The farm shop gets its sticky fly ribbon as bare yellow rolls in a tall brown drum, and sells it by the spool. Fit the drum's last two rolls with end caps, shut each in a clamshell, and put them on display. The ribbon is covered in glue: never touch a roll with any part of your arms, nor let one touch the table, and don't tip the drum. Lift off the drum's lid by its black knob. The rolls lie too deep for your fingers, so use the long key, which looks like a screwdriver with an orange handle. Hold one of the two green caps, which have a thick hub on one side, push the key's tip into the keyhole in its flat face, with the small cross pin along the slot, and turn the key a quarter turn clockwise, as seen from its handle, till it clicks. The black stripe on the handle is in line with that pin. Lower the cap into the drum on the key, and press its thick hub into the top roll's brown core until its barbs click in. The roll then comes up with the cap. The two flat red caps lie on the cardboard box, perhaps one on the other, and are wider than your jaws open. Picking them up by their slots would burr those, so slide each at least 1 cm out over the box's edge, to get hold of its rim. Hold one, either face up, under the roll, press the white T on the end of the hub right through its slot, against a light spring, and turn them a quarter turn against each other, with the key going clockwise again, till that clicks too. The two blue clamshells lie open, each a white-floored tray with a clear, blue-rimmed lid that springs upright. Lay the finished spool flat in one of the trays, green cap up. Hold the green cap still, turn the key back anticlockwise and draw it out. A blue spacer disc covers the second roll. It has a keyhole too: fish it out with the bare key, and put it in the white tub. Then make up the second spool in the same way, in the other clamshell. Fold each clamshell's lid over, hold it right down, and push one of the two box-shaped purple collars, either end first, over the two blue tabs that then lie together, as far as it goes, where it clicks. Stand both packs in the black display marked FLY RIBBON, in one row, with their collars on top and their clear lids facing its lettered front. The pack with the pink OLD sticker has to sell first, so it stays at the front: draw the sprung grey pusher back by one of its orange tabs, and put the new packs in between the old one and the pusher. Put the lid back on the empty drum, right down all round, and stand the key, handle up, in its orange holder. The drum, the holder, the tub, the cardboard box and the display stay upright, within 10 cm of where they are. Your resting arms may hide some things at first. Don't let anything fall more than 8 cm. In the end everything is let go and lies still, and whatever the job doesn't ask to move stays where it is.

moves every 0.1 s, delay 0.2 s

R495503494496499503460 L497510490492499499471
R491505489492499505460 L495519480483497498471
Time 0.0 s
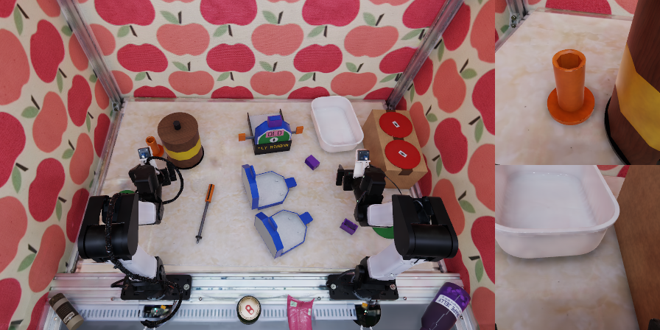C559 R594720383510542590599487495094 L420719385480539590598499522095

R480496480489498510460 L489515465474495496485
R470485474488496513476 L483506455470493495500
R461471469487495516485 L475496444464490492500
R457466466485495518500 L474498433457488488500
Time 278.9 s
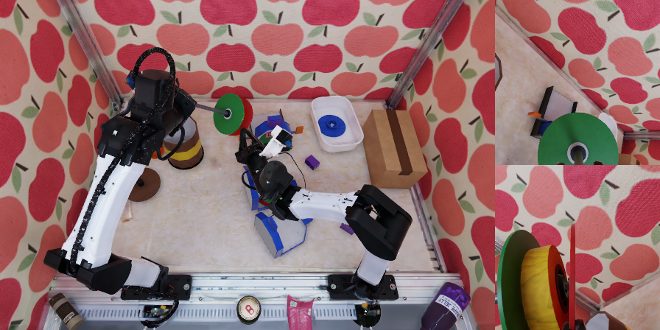C559 R497666381465484592549581532002 L463634379516551585562428532020

R504494499501500500499
R504497500503504501499
R502499500504506502499 L500503500
R502499501505507503499 L500503500
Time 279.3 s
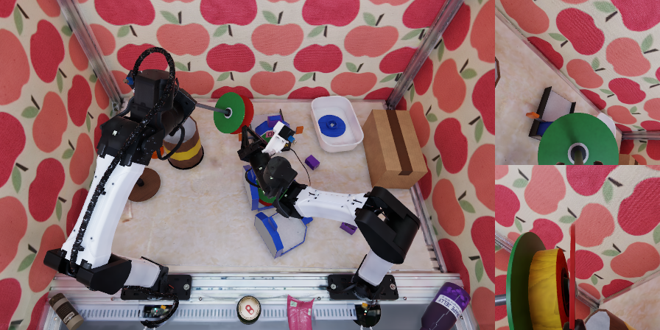C559 R498663381462486591550580533002 L463634379516550585561427531020

R499502501506508504499 L500503500
R497505501505508504499 L499504500
R496506500503505502499 L499504499
R497506499500502499499 L500504499
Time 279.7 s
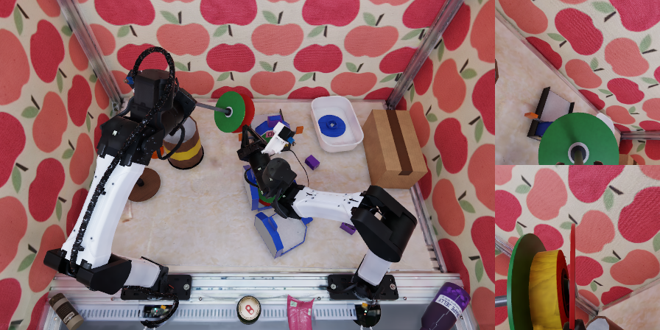C559 R498663381465482592551579534002 L463633379516550585561427531020

R498505499499500498499 L501504499
R498504499498499497499 L500504499
R500502498498499497499 L500504499
R502499498498499497499 L500503500
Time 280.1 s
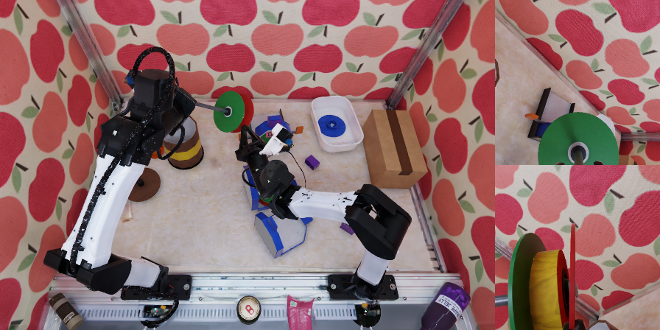C559 R497663381467481592551579535002 L463633379516550585561427531020

R503498498
R503499499
R502499499
R502499499
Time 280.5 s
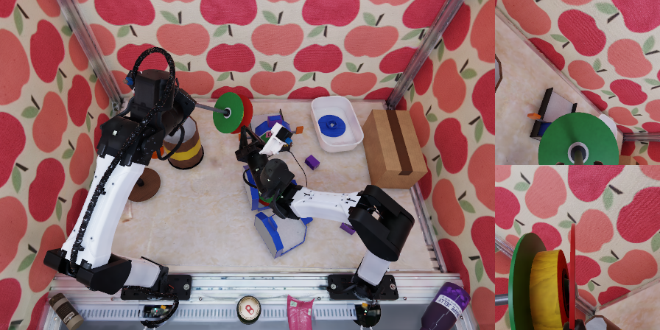C559 R497664381465484592553578534002 L463634379515551585561428532020

R502498498
R502498499
R502498499
R502499499
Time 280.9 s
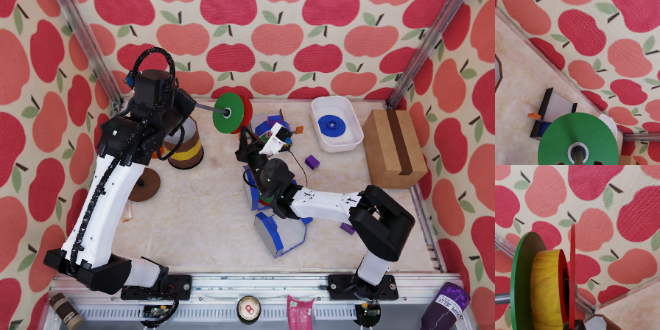C559 R497664381465484592553578534002 L463634379515551585561428532020

R502499499
R502499499
R502499500
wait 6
R501498499
R501498499
R501498499
hold
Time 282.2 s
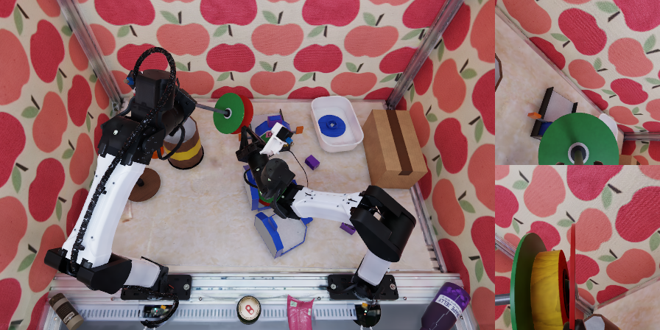C559 R498664381465484592554577533002 L463634379516551585561428532020

R500498500
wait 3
R500498500501500500499
R500498499502501499499
R499498499502501497499 L501500501
R499499499503501495499 L501501501
R498501499503501493499 L502503502
R497502498504501492499 L503504503
R497502498503501492499 L505505504500500499490
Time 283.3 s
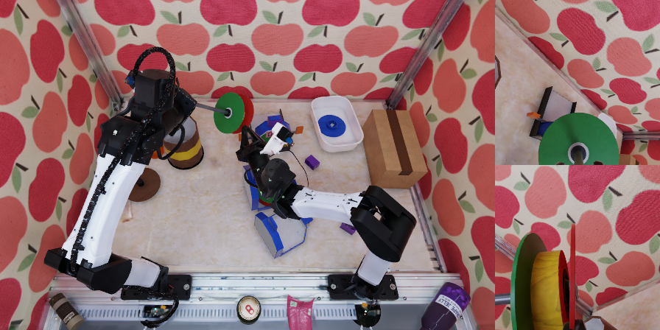C559 R498663381465484592555576534002 L463634379516551585561428532020

R496503498503501493499 L506507505
R495504498502500494499 L507510506
R495505498501500495499 L508513506
R493505497501498496499 L508512506500500500490
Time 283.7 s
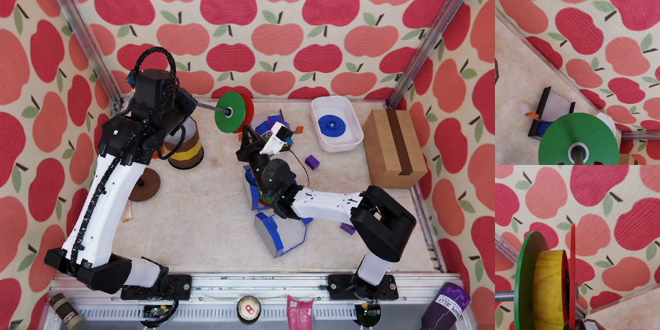C559 R499663381466483593560572535002 L464634379517550585561427531020

R491505497501497497499 L508511505500500501490
R489504496500495498499 L507507504502503502490
R487503496500494498499 L507504504505505503490
R487504496498492498499 L508502505510511506490
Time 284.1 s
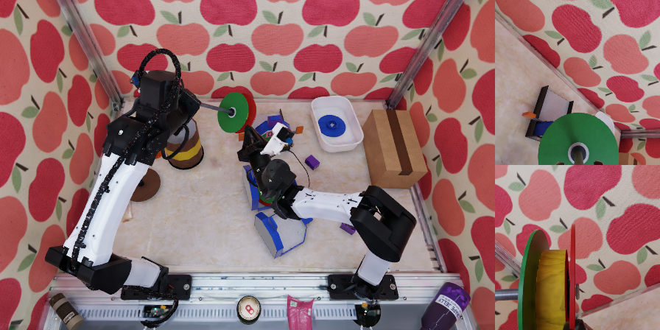C559 R500664382469484594563570533002 L465635380518549585562427529020

R487504496497491497499 L509499505514515508490
R487503496497490497499 L511497504518521510490
R488500495496488497499 L512494502522525512490
R489496495496488497499 L513492500524527512490
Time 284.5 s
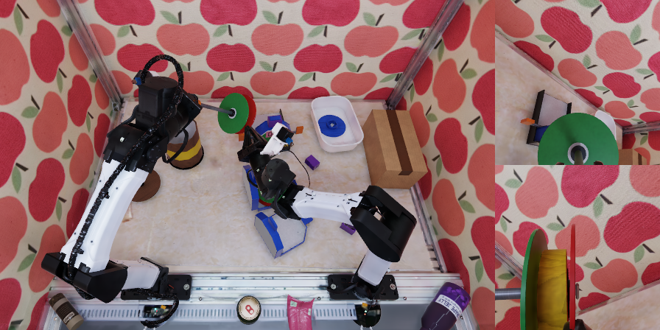C559 R500665382469486594564570532002 L466636381522543587568429518020

R491494494496488497499 L515490498526528513490
R491494495496488498499 L516490497526529513490
R490495495495488498499 L515492496526529514490
R489496495495488497499 L514494495526529514490
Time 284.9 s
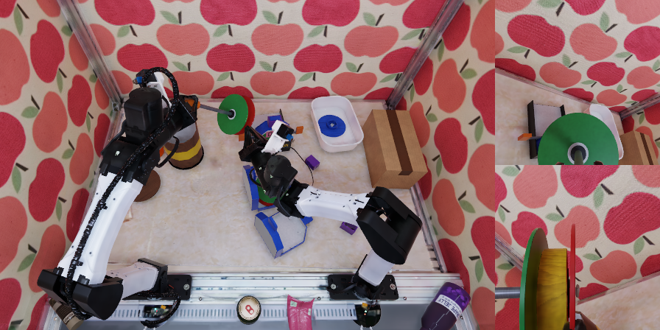C559 R500665382464490593565569532002 L467635381537530588576437489020

R489495494495488497499 L514494493526529515490
R489493494496488498499 L514493491527529515490
R490491495496489499499 L513493490528529515490
R490491496495489499499 L513494490528529515490
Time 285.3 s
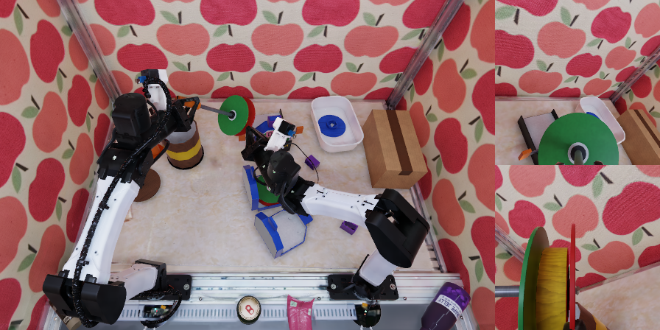C559 R501666382459496591565568533002 L468636381555518581577451459020

R490491497495489498499 L512497491527528514490
R490491497495490498499 L511499491526528514490
R490491497495490498499 L509501490525527514490
R490490497496490498499 L507502492522524512490
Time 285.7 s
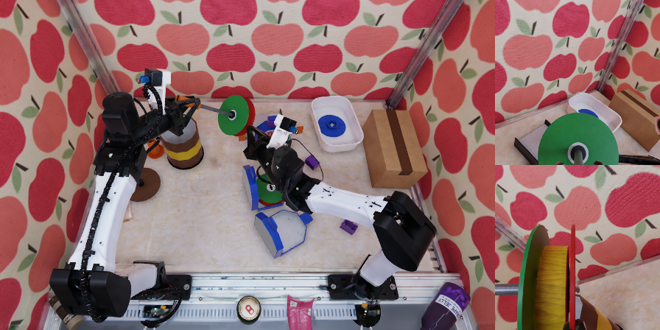C559 R501665382455500589564569533002 L469635380572509568568473432020

R491488497497491499499 L506501493519521510490
R492484497499492501499 L505498494515516507490
R492480496500493502499 L504495494511511505490
R491479496501494503499 L503495495507507503490
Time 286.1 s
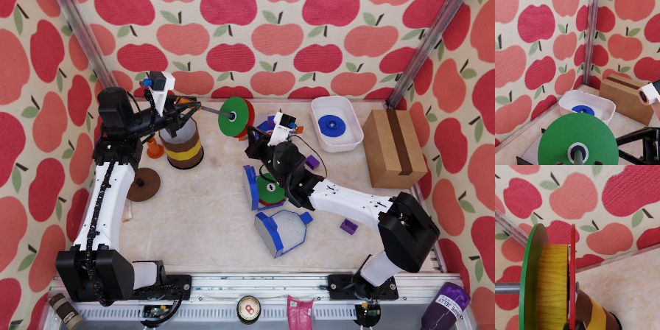C559 R501667383451506587566568532002 L469637380584507553554493416020

R491480496501494503499 L502495497504504501490
R491483496501494503499 L501497497
R491485496501494503499 L500499497
R493486497501494503499 L497497495
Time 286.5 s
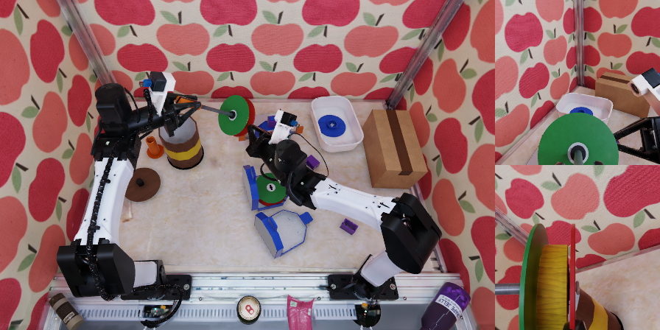C559 R502665383451506587565568533002 L470636379587506548548502412020

R494487497501494503499 L496494494499502499490
R495489498501495502499 L493490492
R498491499501497502499 L492487490
R500493501 L491486490
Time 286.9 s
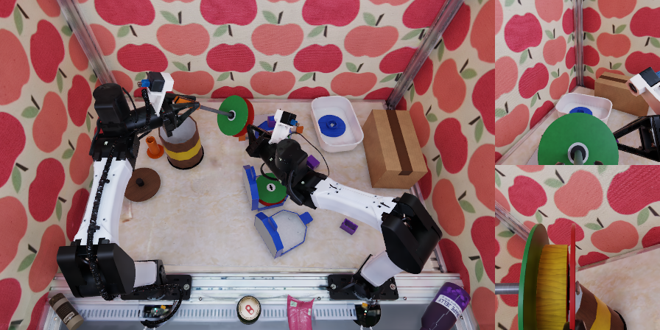C559 R501665383448506585564569534002 L469635378588506548548501412020

R502497503 L492486491
R504498505 L493487492501500500490
R505500506 L495487494
R506502507499504499499 L496489495
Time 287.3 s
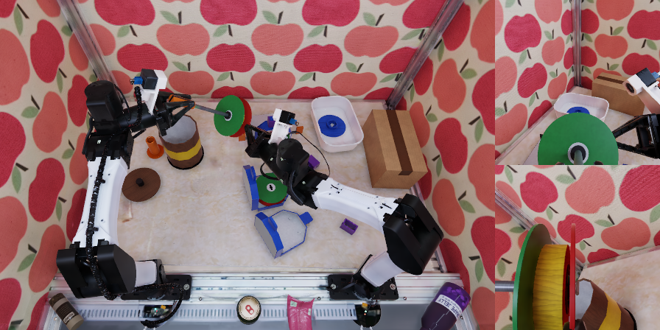C559 R499663381444503583561570538002 L466633377588506547547500412020

R507503507499504499499 L497491495
R508504508498505499499 L498492496
R507504507498505499499 L498492496
R506504506498504499499 L498492496
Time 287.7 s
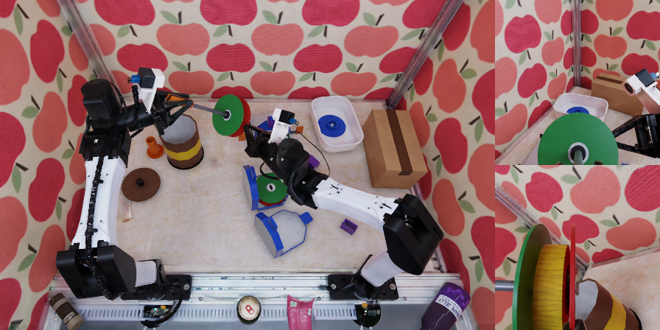C559 R499662381443502582559570540002 L466632377588506547547500412020

R505504505499504498499 L498493496
R505505505499504498499 L498494497
R505506505498504498499 L498495497
R505507505498504498499 L498495497
R505507505498503498499 L499496497
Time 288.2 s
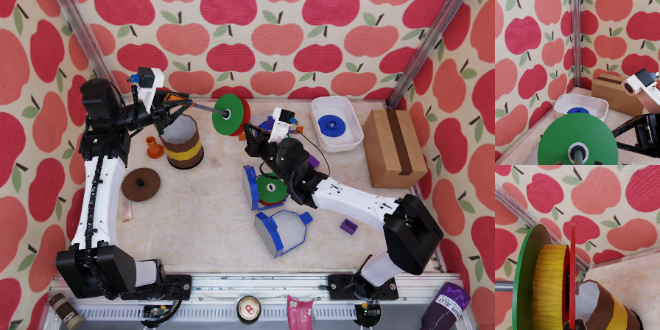C559 R498661381443502582559570540002 L465631376588506547547500412020

R506508504499503498499 L499496497
R506508504499503498499 L499497497
R505508504499503498499 L499497497
R505508504499503498499 L499497497
R505507504499503498499 L500497498
R506508504499503498499 L500497498
R505508504498503498499 L500498499
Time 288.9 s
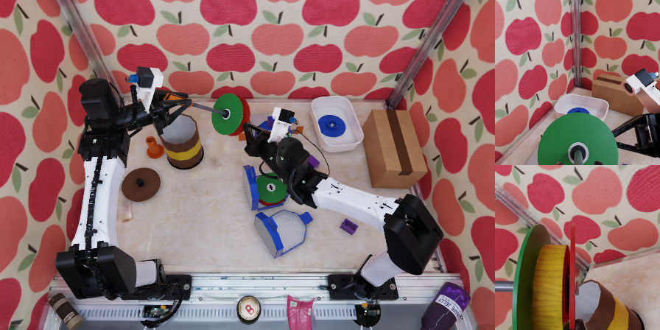C559 R498661381442502582559570540002 L465631376588506547547501412020

R506508504498503498499 L500498499
R502504502499501499499 L500499499
R499499499500499500499 L500500499
R500500500500500500514
R501501500500500500509 L500500500
R501501499500500500506
R498502495 L502502501
R501503492 L502502501
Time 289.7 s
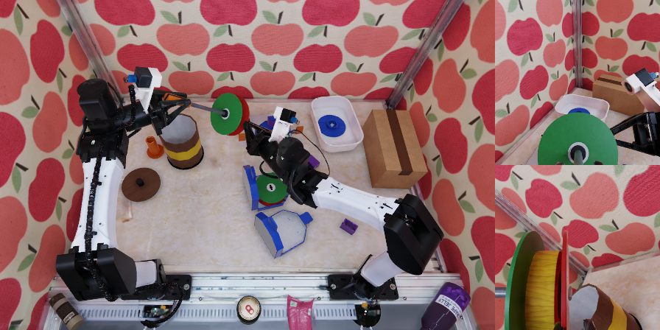C559 R499660382445501583559570539012 L465630376588505547548501412020

R503504489499497499500 L502502501
R505508481498496497500 L501502501
R505515475497494495500 L501502501
R506525463496491487500 L501502502
